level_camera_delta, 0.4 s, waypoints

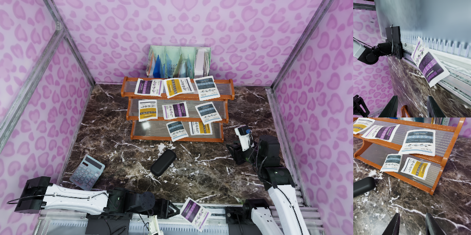R 230 770 338, -45 58 68, 88 14 46, 34. L -17 868 92, 82 57 -8, -56 82 5, 37. Camera 973, -1 85 53, 100 1 0

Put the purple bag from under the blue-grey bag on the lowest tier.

R500500500500500500501 L510534543499512498499
